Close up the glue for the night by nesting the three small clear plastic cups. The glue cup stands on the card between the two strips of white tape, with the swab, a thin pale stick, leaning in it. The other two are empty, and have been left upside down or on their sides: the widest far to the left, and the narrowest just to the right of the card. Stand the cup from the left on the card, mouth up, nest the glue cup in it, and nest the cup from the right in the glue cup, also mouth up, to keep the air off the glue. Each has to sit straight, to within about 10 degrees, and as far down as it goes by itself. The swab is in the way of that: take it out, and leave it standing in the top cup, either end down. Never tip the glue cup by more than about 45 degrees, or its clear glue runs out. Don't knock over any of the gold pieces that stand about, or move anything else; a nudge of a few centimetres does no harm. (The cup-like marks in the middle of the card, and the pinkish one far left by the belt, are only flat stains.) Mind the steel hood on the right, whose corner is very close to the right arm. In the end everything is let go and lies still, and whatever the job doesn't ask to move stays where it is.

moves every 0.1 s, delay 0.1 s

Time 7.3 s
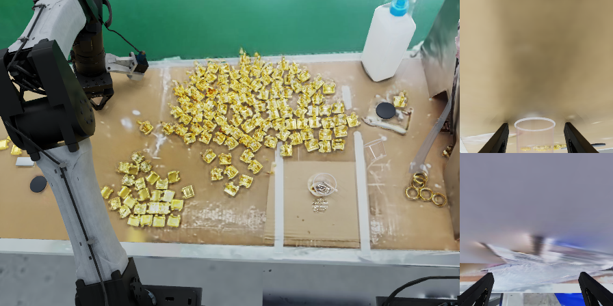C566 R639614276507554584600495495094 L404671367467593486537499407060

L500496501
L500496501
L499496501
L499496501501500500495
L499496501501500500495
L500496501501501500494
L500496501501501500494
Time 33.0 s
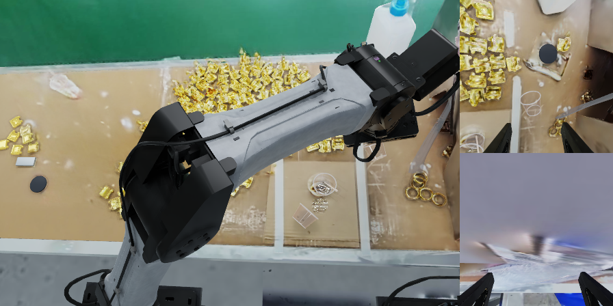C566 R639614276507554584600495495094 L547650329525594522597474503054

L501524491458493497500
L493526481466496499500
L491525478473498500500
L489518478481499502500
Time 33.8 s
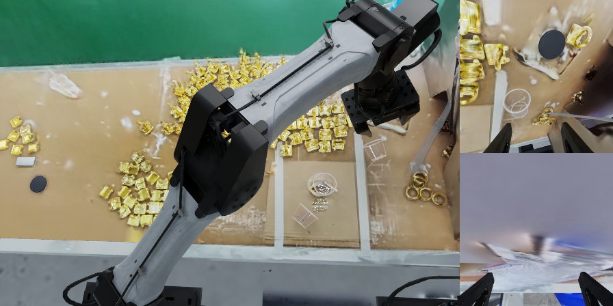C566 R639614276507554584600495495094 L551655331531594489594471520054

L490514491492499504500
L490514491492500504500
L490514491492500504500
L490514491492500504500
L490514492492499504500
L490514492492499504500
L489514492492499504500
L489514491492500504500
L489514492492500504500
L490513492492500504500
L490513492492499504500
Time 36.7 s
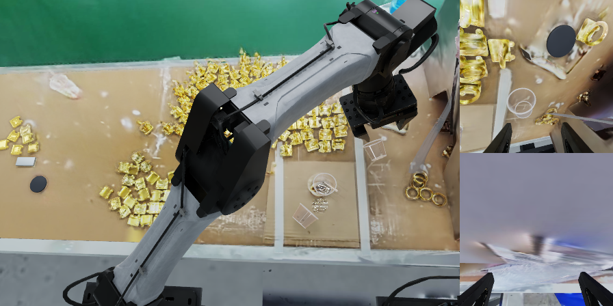C566 R639614276507554584600495495094 L550657329530594486594474521054

L494507497496499502500
L494507497496500502500
L493507496496500502500
L493507497496500502500
L494507497496499502500
L493507496495499502500
L493507496495499502500
L493507496496500502500
L493507496496500502500
L493507496496500502500
L493507496495499503500
L493507496495499503500
L494506497496499502500
L495505498497500501500
L496504498497500501500
L496504498497500501500
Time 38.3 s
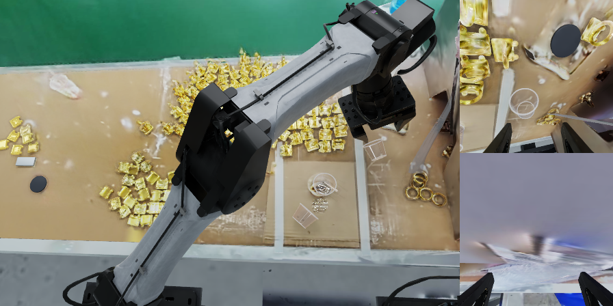C566 R639614276507554584600495495094 L550657329529595485594475522054

L496504498497500501500
L496504498497500501500
L496504498497500501500
L496504498497500501500
L496507498502497506500
L496509499506495511500
L495515500511494515500
L496520500514494518500
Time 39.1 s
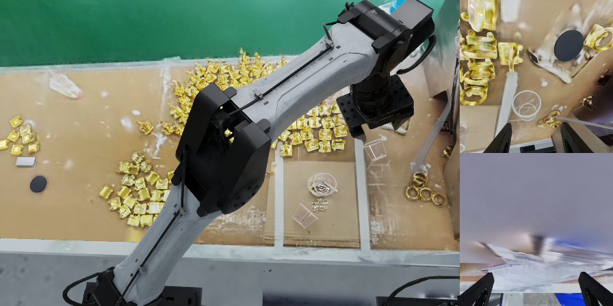C566 R639614276507554584600495495094 L548658330526596487594478524054

L498524499511496514500
L498527500507497509500
L496525503504497506500
L498520505504497503500
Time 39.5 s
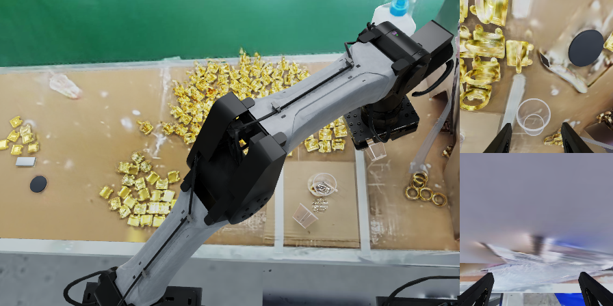C566 R639614276507554584600495495094 L548664327515599495596487524054

L500512505504498502500
L500507504503499501500
L500503503503499501500
L499503503
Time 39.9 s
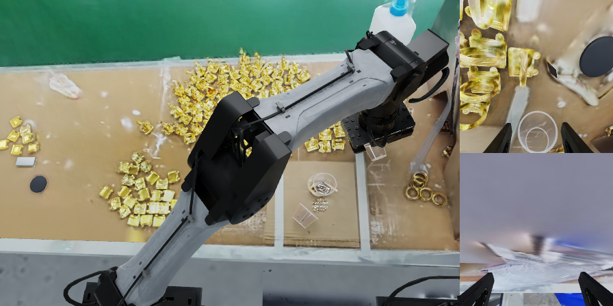C566 R639614276507554584600495495094 L548667328514599497596487525054

L499503502
L499502501
L499502501
L499502501
L499502502
L499502501
L499502502
L499502502
L499502502
L499502501
L499502501
L499502502
L498502502
L499502501
L499502501
L499502501
L498502501
L498502501
L499502501
L499502501
L499502502
L499502502502499502495
L499501502502499502495
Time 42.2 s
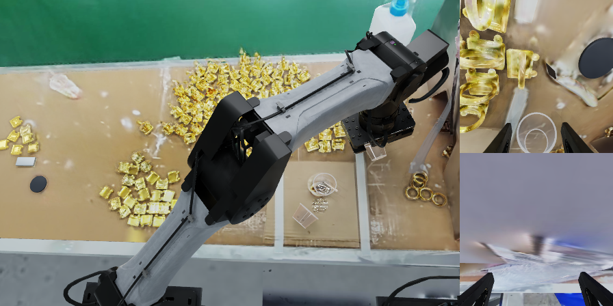C566 R639614276507554584600495495094 L548668328514599497596487525053

L499501502502499501494
L499501502502499501494
L500501502502499501494
L500501501502500501494
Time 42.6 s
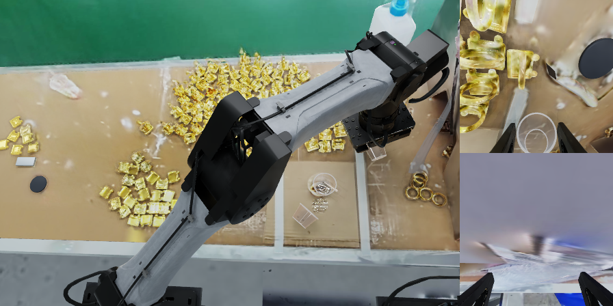C566 R639614276507554584600495495094 L548668329514599498596487525045

L499502501502499501494
L499501501502499501494
L499501501502499502494
L499500501502500501494
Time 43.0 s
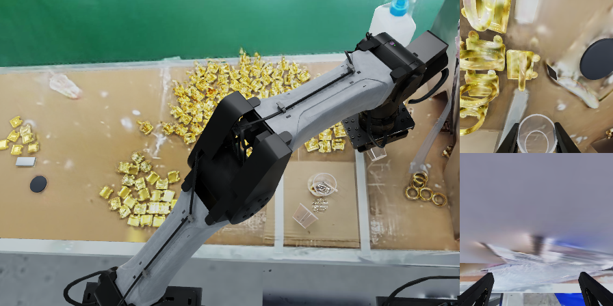C566 R639614276507554584600495495094 L548668329514599498596487525037

L499500502502500501495
L500500502502500501495
L499489501504500502507
L499477501506500503500
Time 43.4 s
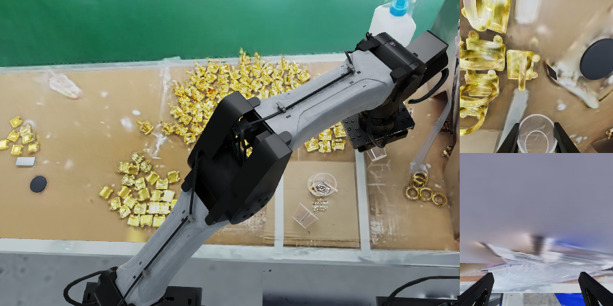C566 R639614276507554584600495495094 L548668329514599498596487526037

L489457497515500506500
L479439493524500509500
L461438481529501511500
L454437478534501509500
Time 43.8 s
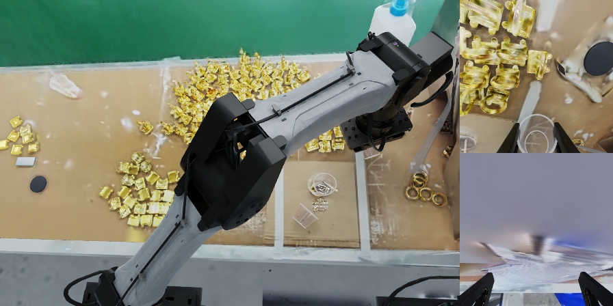C566 R639614276507554584600495495094 L543662327506600507597493524037

L444452478537500508500
L441468482540499507500
L438480482542498507500
L438482481543498506500
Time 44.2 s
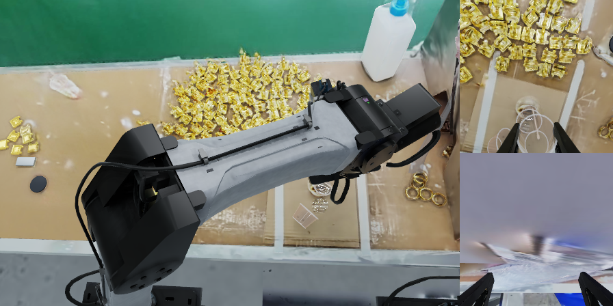C566 R639614276507554584600495495094 L522652314495594535599499517037

L442481483544498504500
L444480485544498503500
L450486488541497502500
L455493490538496501500
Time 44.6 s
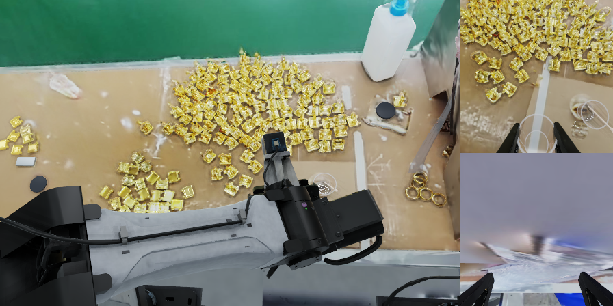C566 R639614276507554584600495495094 L500653304488575565599504514037

L469500496533496500500
L479505500529497498500
L492505504523498497500
L497505505518500497500
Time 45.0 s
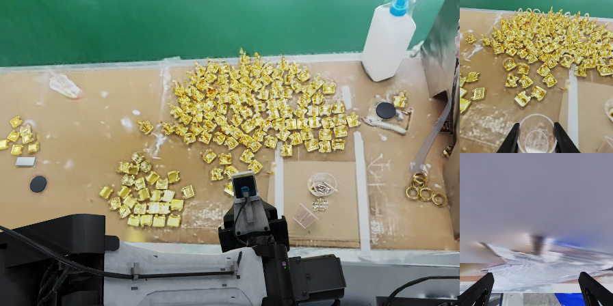C566 R639614276507554584600495495094 L489657300484556581599505516037

L502497505514500496500
L503492505511501496500
L502491503508501497500
L501491503507502499500
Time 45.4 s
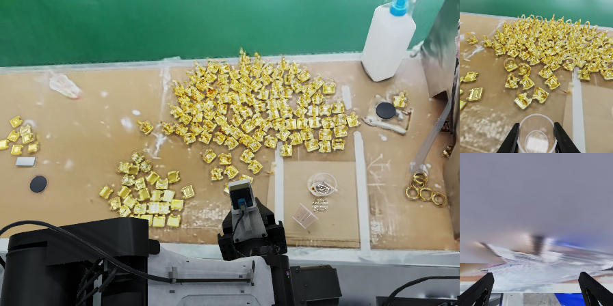C566 R639614276507554584600495495094 L488659301484550585598501518037

L500492502506502500500
L499492502506502501500
L499492502506502501500
L499492502506502501500
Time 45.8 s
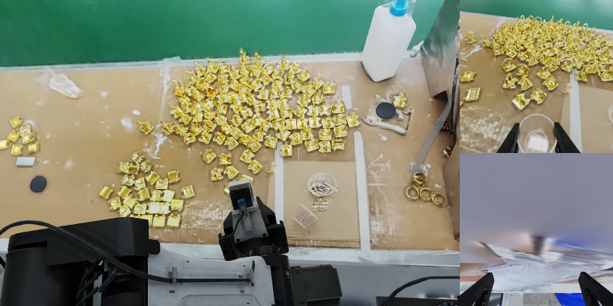C566 R639614276507554584600495495094 L489659301485549586598499518037

L498492502506502501500
L498492501505502501500
L498492501505502502500
L499492501505502501500
L498492501505502501500
L498492501505502501500
L498492501505502502500
L499491501505502501500
L499491501505502501500
L499491501505502501500
L499491501505502501500
L499491501505502501500
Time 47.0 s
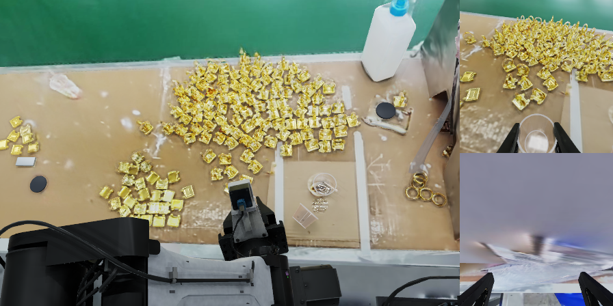C566 R639614276507554584600495495094 L489659301485549586598499517037

L498492501505501501500
L498494501504501501500
L498495501
L498497501
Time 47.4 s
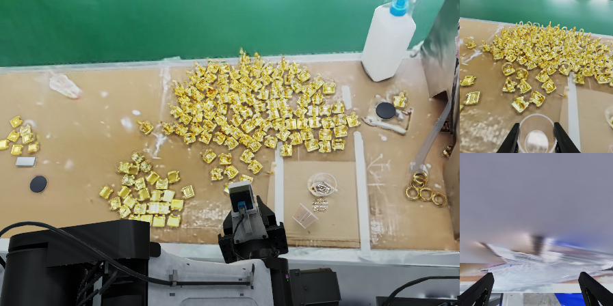C566 R639614276507554584600495495094 L489658301486546588599499516037

L498497501
L499497500
L499498500
L499498500
L499504500
L499510500
L500513500
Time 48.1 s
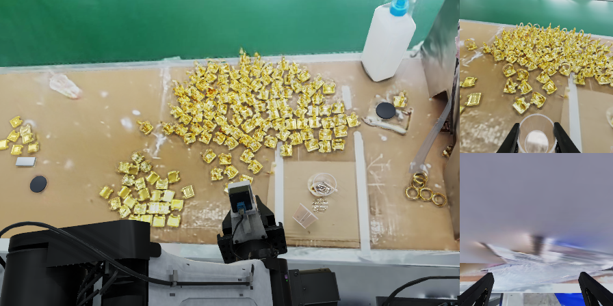C566 R639614276507554584600495495094 L488658301486545588599499516037

L501514501
L502510501
L502506501
L502503500500500499518
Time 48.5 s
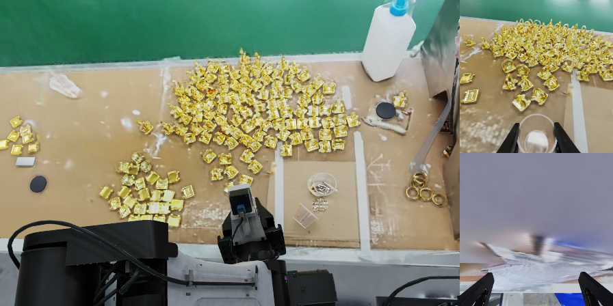C566 R639614276507554584600495495094 L488661301486545588599499516037

L500503500500500500518
L500503500500500501512
L500503500
L500503500
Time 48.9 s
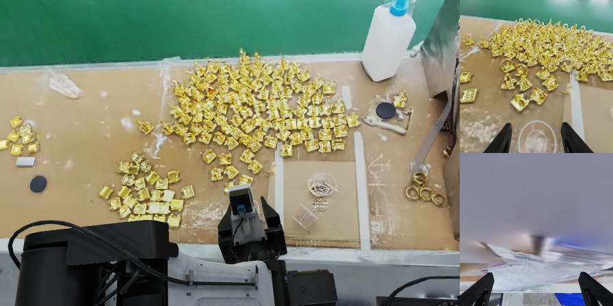C566 R639614276507554584600495495094 L489661301486545588599499516054

L500503500
L500494500498501500500
L500484500495502500500
L503476500485509498500
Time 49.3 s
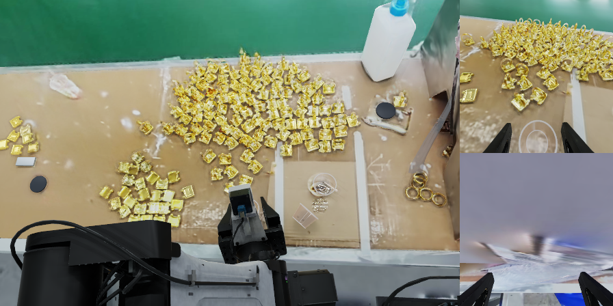C566 R639614276507554584600495495094 L489661301487545588599499515054

L506472499475515497500
L512479497468521500500
L520489494465527503500
L529500490463531507500
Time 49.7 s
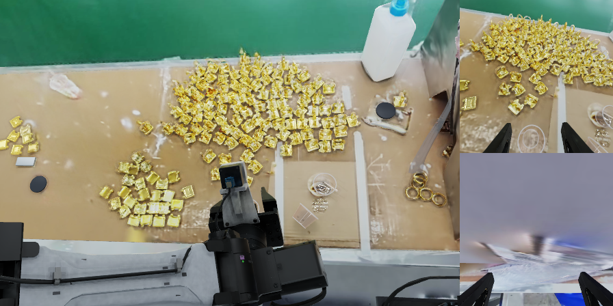C566 R639614276507554584600495495094 L490651303498561579600494507054

L534501489462533507500
L537500488462533506500
L537501486462533506500
L536504484462533508500
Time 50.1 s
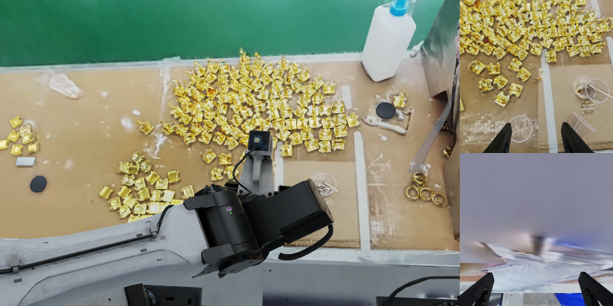C566 R639614276507554584600495495094 L498650303507584553599502484054

L534504482462533509500
L532503482463531510500
L530502482464530511500
L526504482465528513500
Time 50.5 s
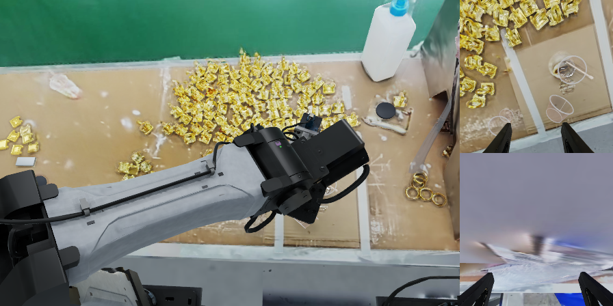C566 R639614276507554584600495495094 L509652301504598520590505457054

L522505483465526515500
L511508483469522515500
L502510484471518515500
L493508484478513511500
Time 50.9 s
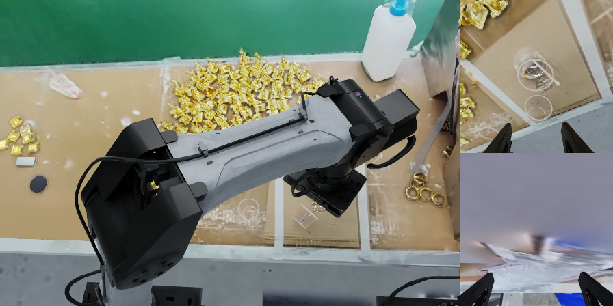C566 R639614276507554584600495495094 L518656300488599494576505436054

L493505487483508507500
L494500490488504503505
L499497493492501500500
L501496496494500498500
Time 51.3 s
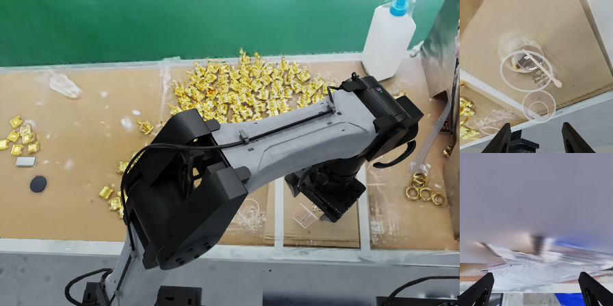C566 R639614276507554584600495495094 L516659298477596484569505428057

L502497496494499498500
L502497496495499498500
L502497497495498498500
L503497497495498498500
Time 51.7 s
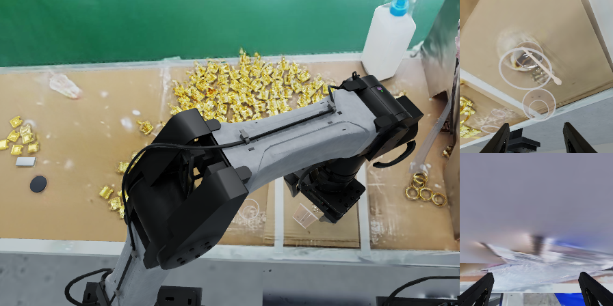C566 R639614276507554584600495495094 L516659297476596483569504427059

L503497497495498497500
L503497497495498497500
L503498497495498497500
L503498497495499498500
L503498497495499498500
L503498497495499498500
L503498497496498498500
L503498497496498498500
L502498498496498498500
L502498498496499498500
L502498498497499498500
